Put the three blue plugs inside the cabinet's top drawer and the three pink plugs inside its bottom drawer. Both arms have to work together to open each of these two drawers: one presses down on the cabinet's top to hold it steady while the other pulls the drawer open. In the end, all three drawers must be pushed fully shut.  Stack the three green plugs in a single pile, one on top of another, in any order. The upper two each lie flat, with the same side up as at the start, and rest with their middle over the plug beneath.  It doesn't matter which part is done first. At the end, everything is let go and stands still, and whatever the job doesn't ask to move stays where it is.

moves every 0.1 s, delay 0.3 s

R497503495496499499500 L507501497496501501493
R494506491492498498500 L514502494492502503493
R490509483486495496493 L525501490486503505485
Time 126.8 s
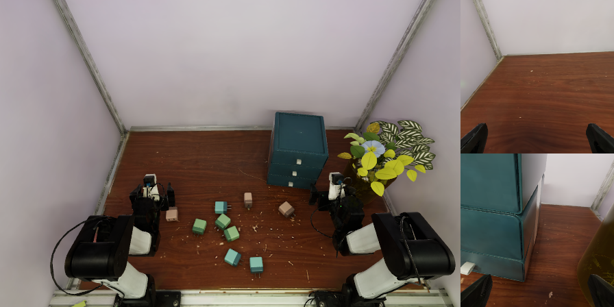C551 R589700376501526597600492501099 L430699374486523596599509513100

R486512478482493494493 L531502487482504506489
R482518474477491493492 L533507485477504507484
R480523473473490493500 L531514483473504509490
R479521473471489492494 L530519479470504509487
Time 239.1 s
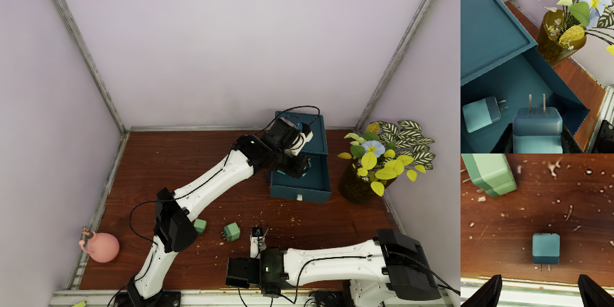C551 R520706305496592539600502507078 L557658365568567530563468429041

R502499500 L518492502503497494490
L518492502503497494490
L516491502503497494490
L514490502504498494490
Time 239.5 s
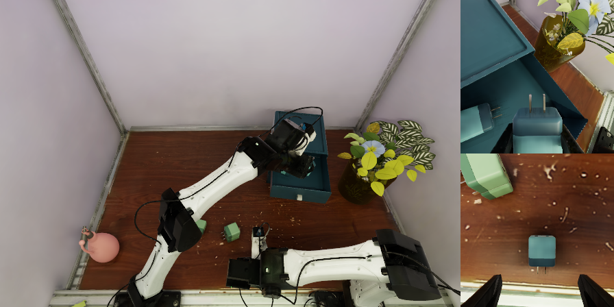C551 R521706305497591541600500506078 L561659365569566531563466430041

L511489502504498495490
L510489502504499495490
L509490501504499496490
L510490501504499496490
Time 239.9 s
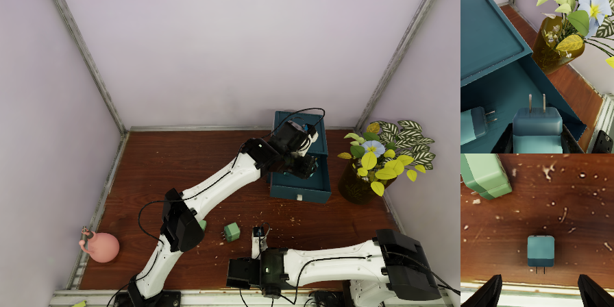C551 R521706305497591541600500506078 L562660366569565532564466431041

L509491501503499496490
L506493501502500497490
L503497502
L500499502
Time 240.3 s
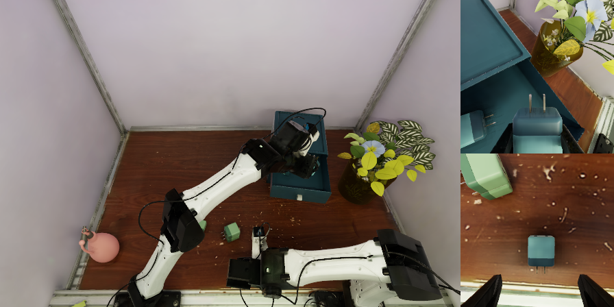C551 R521706305497591541600500506078 L564658366570563533564466431041

hold
hold
hold
hold
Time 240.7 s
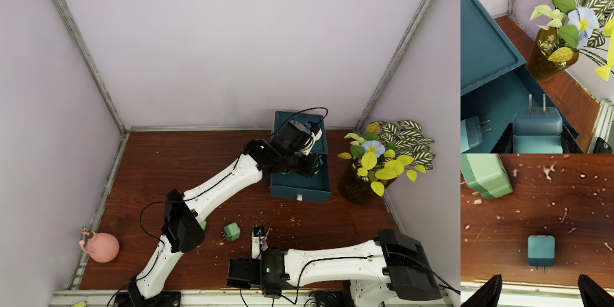C551 R521706305497591541600500506078 L565657366571561534563465430041

hold
R500512503 L499512500498500504490
R499524507 L499523500496500507490
R499532510 L499531499494500509490
R495535511 L496536498493501511490
R492535512 L495527497495501509490
R491533511 L494515496497500506490
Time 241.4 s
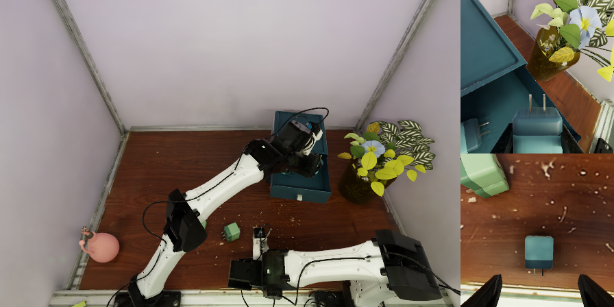C551 R523710306498591541600499507078 L566660367570563533564466431041

R491523508 L494505496498501504490
R492514505 L495501497
R493507502 L495501497
R496507501 L496503497
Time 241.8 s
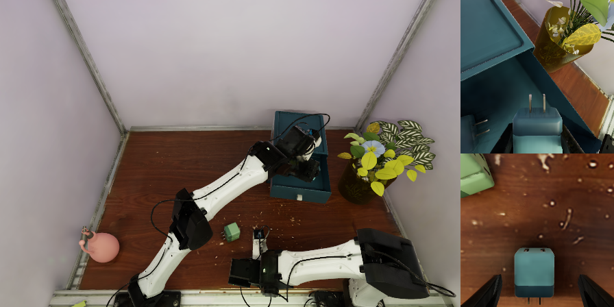C551 R523719309499591541600499506078 L566667366566568530566467432041

R498507501 L496505497
R499507501 L497504498
R500506501 L499512499498500504490
R501504500 L499520499497500506490
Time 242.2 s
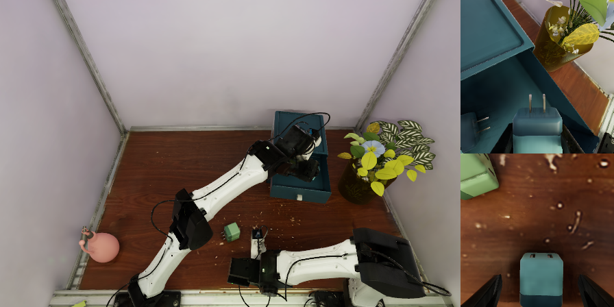C551 R521719309496591541600501507078 L565666366565570530566467432041

R500502500499500500460 L500525500496500507490
R500501500499500500460 L499526500495500507490
R500501500499500500466 L499520500496500506490
R500500500500500500485 L499513500497500504490
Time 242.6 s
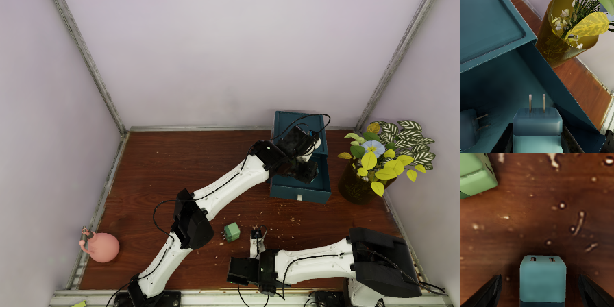C551 R521721309497591540600500507060 L565670366563573528567468433041

R500500500500501500486 L499506499
R501500500500501500486 L499502499
hold
hold
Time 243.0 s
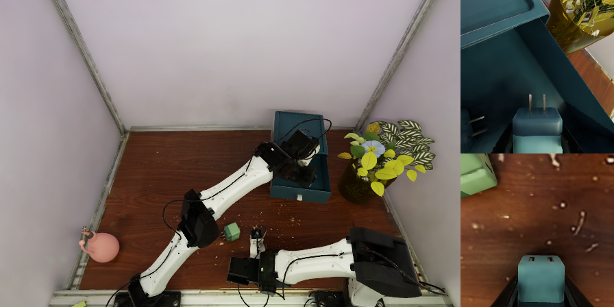C551 R521721309497591540600501507040 L565676365559577525568469434041

L500500501500500500514
L500499501501500500511
L501499501501500500509
hold
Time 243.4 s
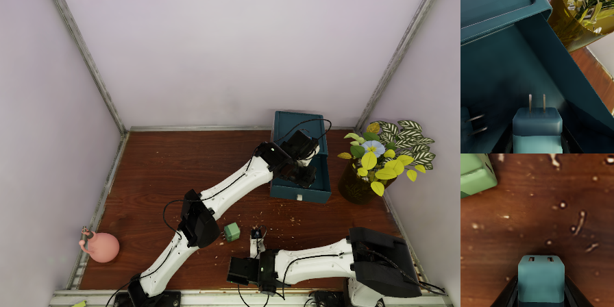C551 R521721309497591540600501507040 L565676365558577525569469434047

hold
L499502501
L500494500501500498500
L500485500503500495500
